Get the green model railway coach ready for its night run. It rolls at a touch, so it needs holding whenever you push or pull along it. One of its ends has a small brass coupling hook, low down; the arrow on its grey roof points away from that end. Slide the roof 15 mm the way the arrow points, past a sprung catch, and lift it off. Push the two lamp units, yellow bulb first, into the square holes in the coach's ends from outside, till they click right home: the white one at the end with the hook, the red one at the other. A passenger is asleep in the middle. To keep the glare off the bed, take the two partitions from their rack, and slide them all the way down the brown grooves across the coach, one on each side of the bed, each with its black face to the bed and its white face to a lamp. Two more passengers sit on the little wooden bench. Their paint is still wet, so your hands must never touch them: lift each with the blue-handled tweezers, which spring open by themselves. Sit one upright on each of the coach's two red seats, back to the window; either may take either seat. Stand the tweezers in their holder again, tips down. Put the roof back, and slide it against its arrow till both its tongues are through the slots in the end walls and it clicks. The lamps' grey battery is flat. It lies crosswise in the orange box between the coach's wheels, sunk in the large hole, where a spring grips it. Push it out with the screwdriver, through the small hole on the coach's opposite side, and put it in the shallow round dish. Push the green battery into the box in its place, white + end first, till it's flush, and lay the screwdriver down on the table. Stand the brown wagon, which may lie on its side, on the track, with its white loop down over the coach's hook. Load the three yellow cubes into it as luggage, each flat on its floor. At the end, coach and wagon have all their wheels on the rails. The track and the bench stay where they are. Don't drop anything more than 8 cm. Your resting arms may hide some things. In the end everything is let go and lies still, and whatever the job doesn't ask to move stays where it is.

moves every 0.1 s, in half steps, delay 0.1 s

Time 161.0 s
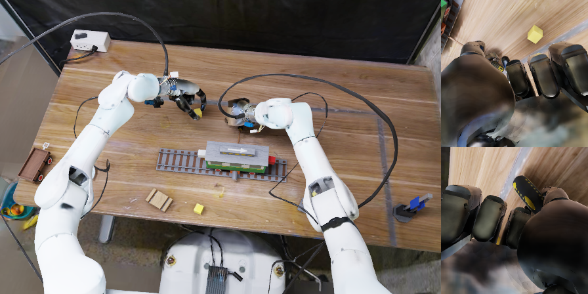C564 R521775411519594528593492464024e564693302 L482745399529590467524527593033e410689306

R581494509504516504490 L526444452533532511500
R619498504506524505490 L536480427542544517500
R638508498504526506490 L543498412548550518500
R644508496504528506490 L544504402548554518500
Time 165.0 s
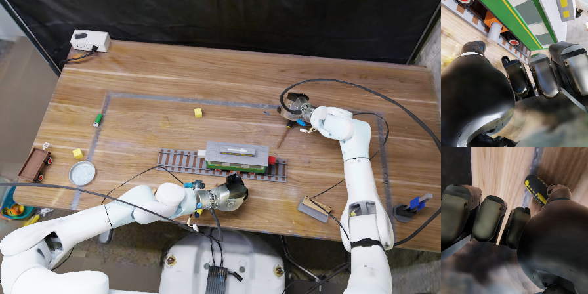C564 R568771414521593530577504436041e584701291 L510772346514563577599491489033e393701279

R502486500 L505508530
R502494498 L502504520
L499502516502502500500
L501504514
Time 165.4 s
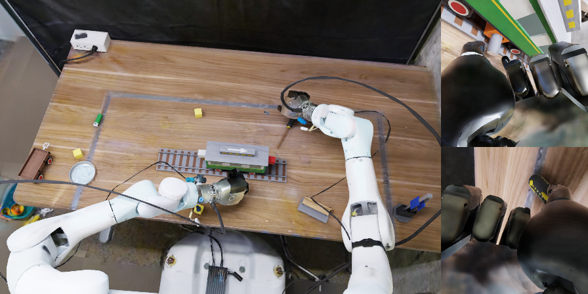C564 R568769414521593530577504436041e584700290 L511773350515562577599491488033e395702281

R504504498 L502504518
R504504498 L502504518
L502504518
L502504518502500500500
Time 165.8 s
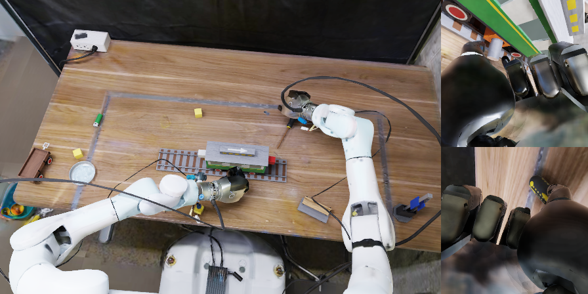C564 R568769413521593530576504436041e584700290 L511774353515562577599491488033e396703282

L501500512
L499500506
L498498504502500500476
L498498504502500502476
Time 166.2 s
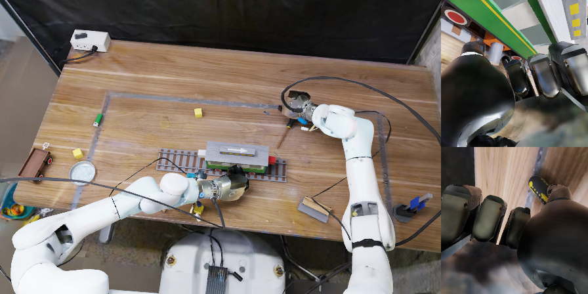C564 R568769413521593530576504436041e584701290 L511775354515561577599491488016e397703282

L498498502500500502493
L500498502
hold
hold
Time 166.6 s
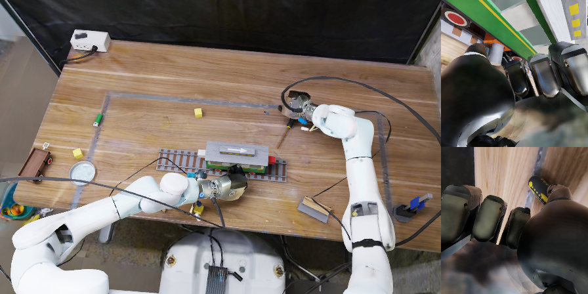C564 R568769413521593530576504436041e584701290 L511775354515562577599492488014e397703282

L500498500502500500504
hold
hold
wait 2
L499500484
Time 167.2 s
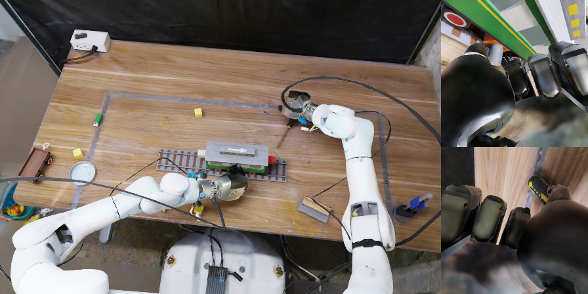C564 R568769413521593530576504436041e584701290 L511775354514561578599492488014e397703282

L497500468
L498500458
L498500456
L499496460
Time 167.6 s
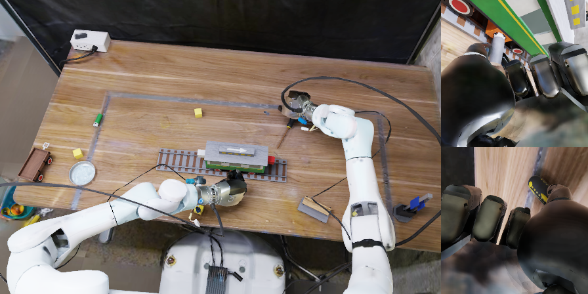C564 R568769413521593530576504436041e584701290 L510774348514561578599492488014e394702279

L499492464500502498500
L498464476505500492500
L497436490513498487500
L498398498519496482500
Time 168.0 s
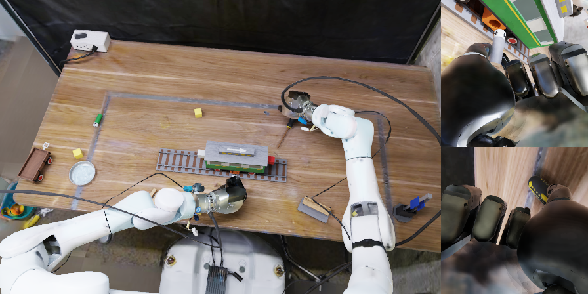C564 R568769413521593530576504436041e584701290 L510767344517556581598487488014e390699275

L498374498522496478500
L486384497520494478500
L472408498517492483500
L436446501509486489500
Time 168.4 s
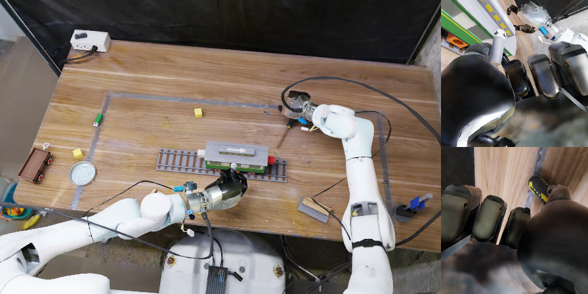C564 R568769413521593530576504436041e584701290 L507745344520542589596475490014e382690270

L408468506503482490500
L380494508497480494500
L366504507496478494500
L358506508494476495500
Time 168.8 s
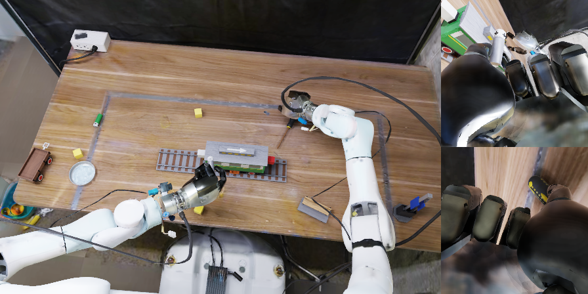C564 R568769413521593530576504436041e584701290 L486739346511540591595468503014e374678262

L356510508494476495500
L336506510492474495500e487470371
L299500515489468493500e489492326
L257498521485460493500e493496302
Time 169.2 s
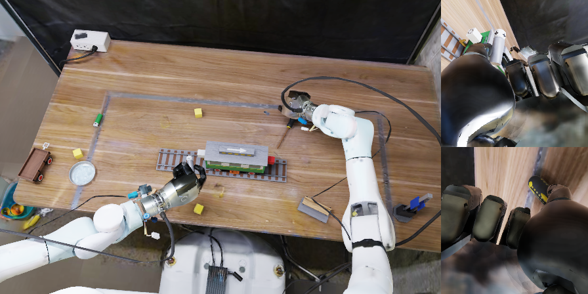C564 R568769413521593530576504436041e584701290 L476740346507542591593464509014e372674252

L211500527484454497500e496488292
L173502530478448502500e499474301
L151506528476448504500e501462323
L157506521472450506500e502454357
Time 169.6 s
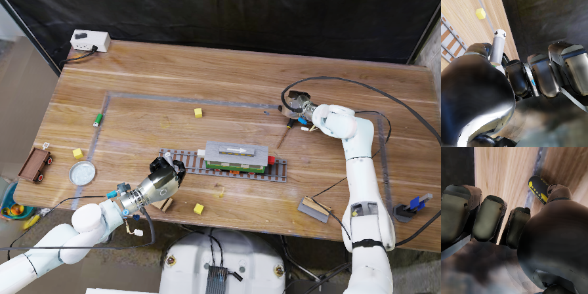C564 R568769413521593530576504436041e584701290 L451740351496549587588461526014e372675234

L186502515472456506500e502454402
L248494513476464506500
L315492516482474504500
L363504514482482502500
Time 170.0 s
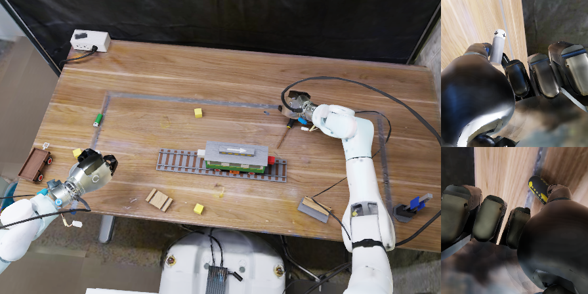C564 R568769413521593530576504436041e584701290 L403741353476563574579469552014e372670222

L371514513482484502500
L409540510478490502500
L434564508474494500500
L470596505468500499500
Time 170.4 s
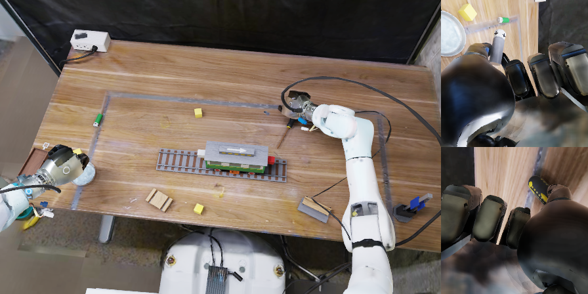C564 R568769413521593530576504436041e584701290 L385748355471573561575478562014e370667230

L484620501462502499500
L494606497468504501500e504506592
L488582497476502502500e508508572
L492542501488500501500
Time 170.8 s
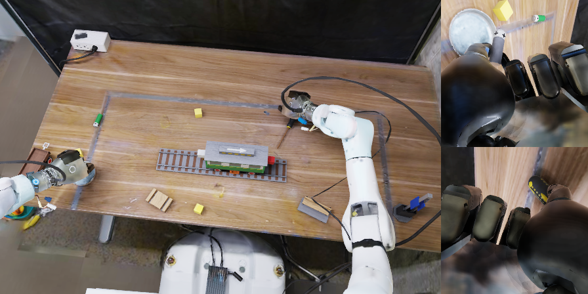C564 R568769413521593530576504436041e584701290 L384768354473585545576491564014e370666245

L494510504
L496500500
L496500500
hold
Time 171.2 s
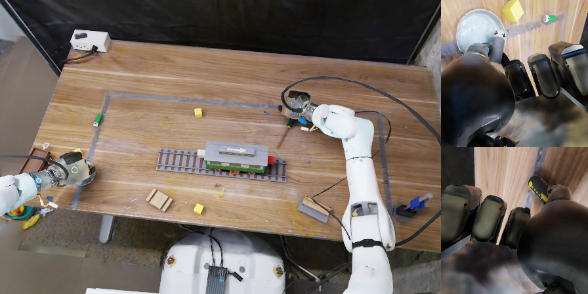C564 R568769413521593530576504436041e584701290 L383769355472586544577492564014e371667248

hold
hold
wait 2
L500510498
L502518496
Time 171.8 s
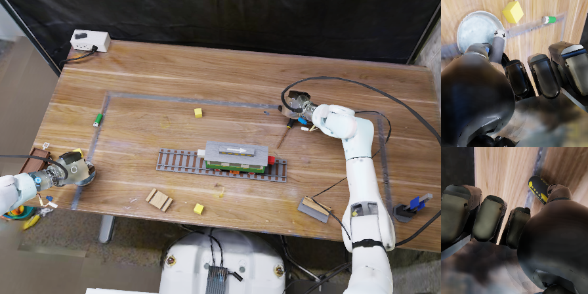C564 R568769413521593530576504436041e584701290 L383770355472585544576492564014e371667248

L499522494
L500516496e501528490
L500512498e501536486
L507508507
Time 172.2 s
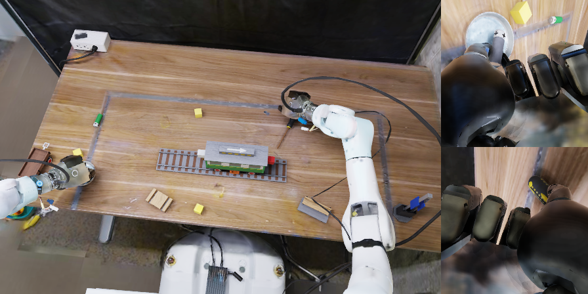C564 R568769413521593530576504436041e584701290 L382774353472586542576494564014e371669248

L507506511
L502514502
L500510500e503528490
Le503526488
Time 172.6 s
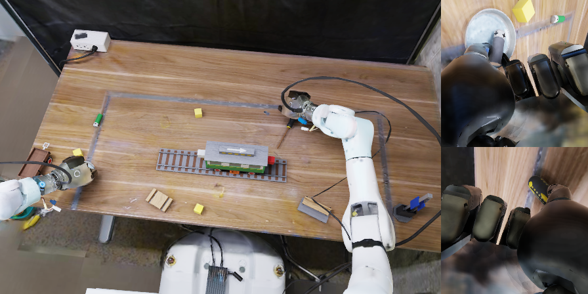C564 R568769413521593530576504436041e584701290 L382776354471586543577494564014e371672248

L505494508
L503492508
hold
hold
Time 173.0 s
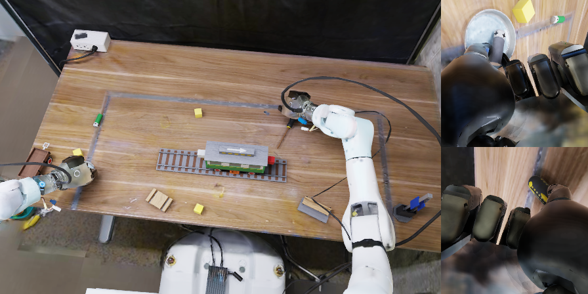C564 R568769413521593530576504436041e584701290 L383776355472585544576492564014e372674247

hold
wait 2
L500500500500500500517
L500500500500500500517
L500500500500500500510
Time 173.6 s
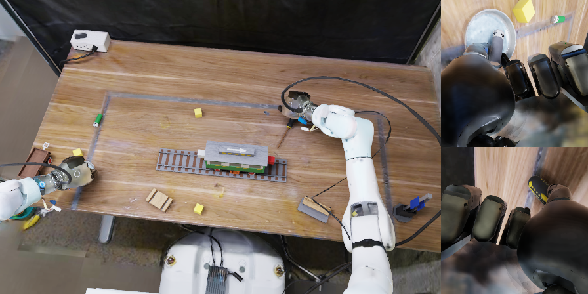C564 R568769413521593530576504436041e584701290 L383776354472586544576492564024e372675247

hold
hold
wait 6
L500476502500498498500
L501452506500494498500
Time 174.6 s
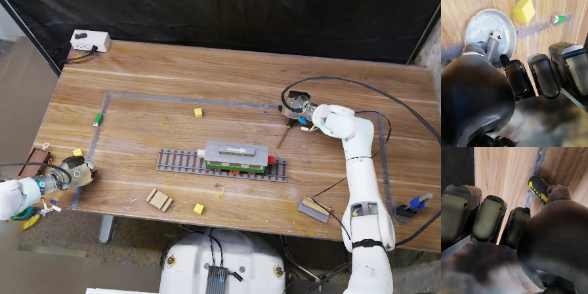C564 R568769413521593530576504436041e584701290 L383775354472586543576492564025e372675246

L500454524497480494500
L503470536495466492500e507538487
L504486552493448489500e516566495
L516486573496436480500
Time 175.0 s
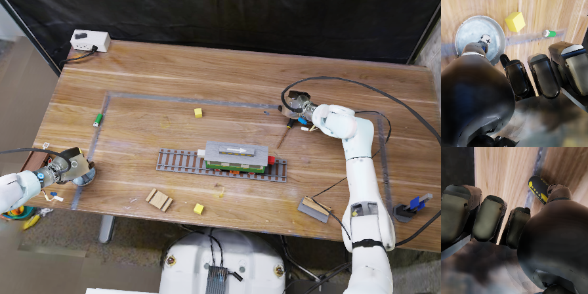C564 R568769413521593530576504436041e584701290 L382770359467589531557493582025e373679245

L515484585498432480500
L515490583496430480500
L517490583500432480500
L519488585504432480500
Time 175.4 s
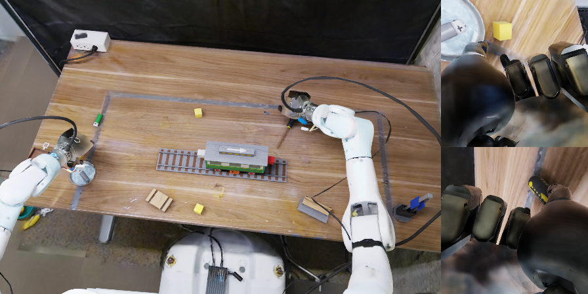C564 R568769413521593530576504436041e584701290 L382769374468594511509491599025e379693249

L520488575504440480500
L522488566504450482500
L516488565507450483500
L513492563509446483500
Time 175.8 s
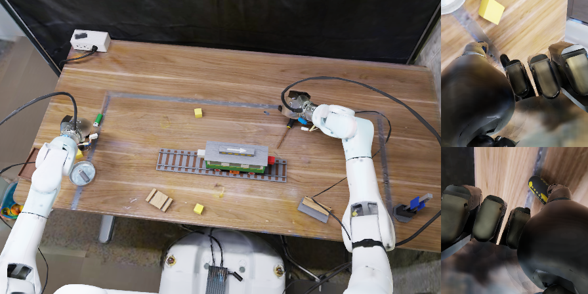C564 R568769413521593530576504436041e584701290 L384768386477597502468491594025e390706259

L516494571511438483500
L517494577513432483500
L521492583517430483500
L521492584519430482500
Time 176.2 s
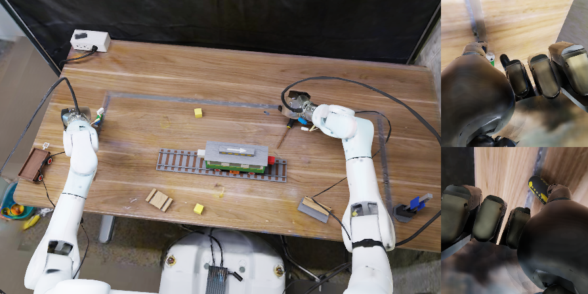C564 R568769413521593530576504436041e584701290 L384768398486599501427489568025e409713277

L519492583519430484500
L517490581519432488500
L511488563513448491505e599414628
L508488545509462491505e573402606
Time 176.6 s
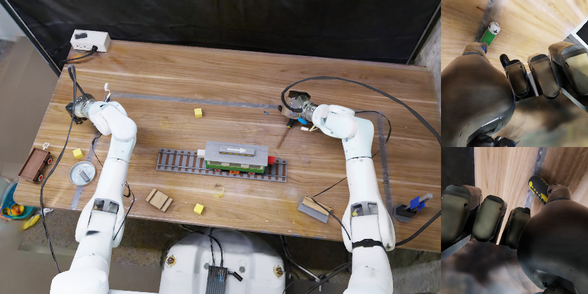C564 R568769413521593530576504436041e584701290 L388769412493599509404491528027e430707299

L494486525504478498500
L503492510500492498500
L496498500
hold
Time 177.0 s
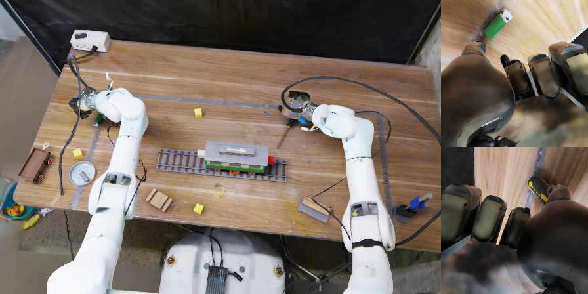C564 R568769413521593530576504436041e584701290 L388767415493599510402491519029e437698309

hold
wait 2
L495520490500502500500
L493538485500506500500
L492546479
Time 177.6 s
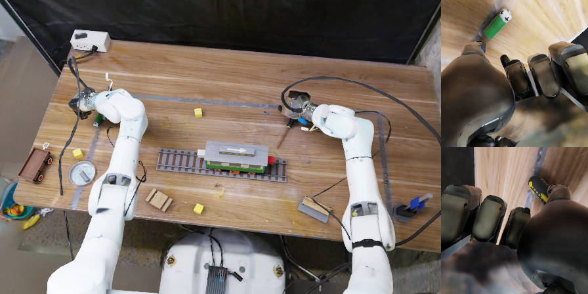C564 R568769413521593530576504436041e584701290 L387769415493599510403491521029e436700308

L492540479500504500491
L495532484500504500491
L493528487
L495524488498504500500
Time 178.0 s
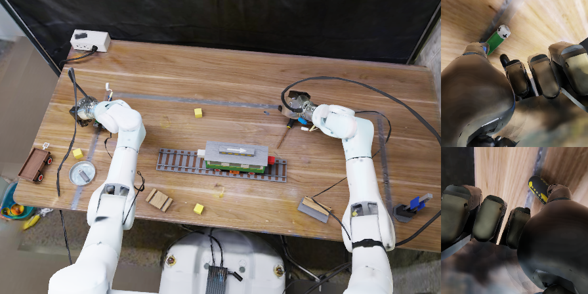C564 R568769413521593530576504436041e584701290 L386776412494599511403491523023e435704304

L495518490
L497516490
L499516494
L500516498
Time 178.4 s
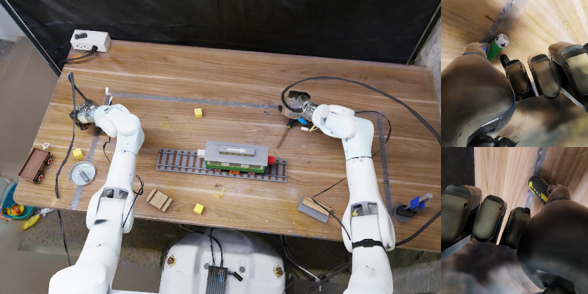C564 R568769413521593530576504436041e584701290 L385778411493599510403491525023e434705303

L502514498
L502506500
L502504500
L502506498500500498485
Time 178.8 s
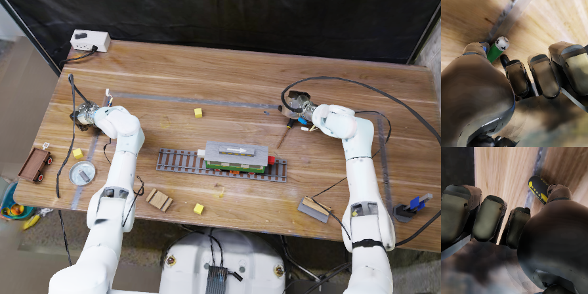C564 R568769413521593530576504436041e584701290 L385780410493599510403491524023e435705303

L502510498500500498485
L502508498500502500495
L504506498500502500495
L504506498500500500495
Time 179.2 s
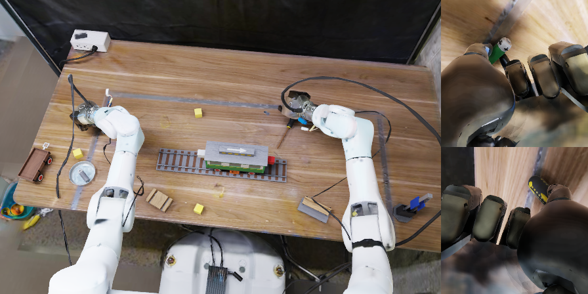C564 R568769413521593530576504436041e584701290 L385780411494599511404491525014e435705303

L502506496
L502506496
L502506496
L502506496
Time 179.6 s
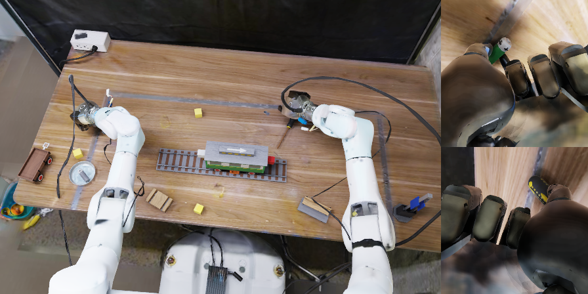C564 R568769413521593530576504436041e584701290 L385780411493599511404490525014e434706302

L502506496
L502506498
L502504498
L502504498
L502504498
L502504498
L502504498
L502504498
L500504498
L500504498
L500504498
L504480498498502500490
L508458495498506500490
L524454498502520502490
L539456505506534503490
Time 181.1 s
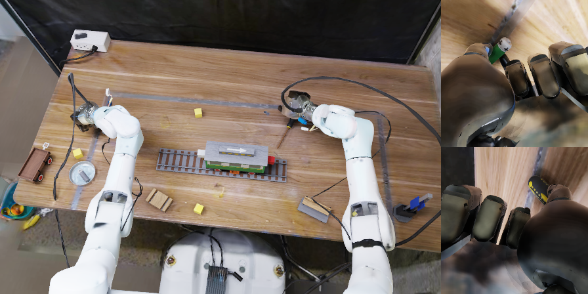C564 R568769413521593530576504436041e584701290 L388776409496599509405494529014e431709297

L568476496504554504490
L584484491502566504490
L593490484502572504490
L595488484504574506490
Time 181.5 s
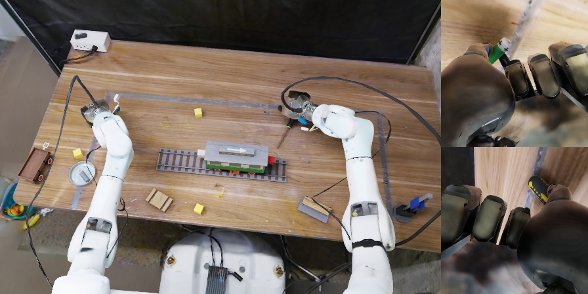C564 R568769413521593530576504436041e584701290 L405774408502599511425494566014e420717282

L577488487504562506490
L559486491504550504490
L552486498504544502490e455482486
L550484500504542504490e457478496
